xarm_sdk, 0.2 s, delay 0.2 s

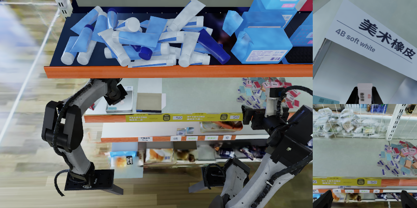R 188 -353 263, 86 -3 -50, -1 -100 5, 93. L 372 189 28, 26 -8 -96, 50 -84 20, 19. Camera -111 25 824, 49 -3 -87, -3 -100 1
right.set_servo_cartesian([187.7, -353.3, 262.6, 174.4, -59.5, 4.3])
right.set_gripper_position(850)
left.set_servo_cartesian([371.8, 189.1, 27.7, 168.2, -10.1, 32.6])
left.set_gripper_position(171)

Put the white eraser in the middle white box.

left.set_servo_cartesian([377.0, 183.0, 32.0, 167.1, -11.4, 32.2])
left.set_gripper_position(54)
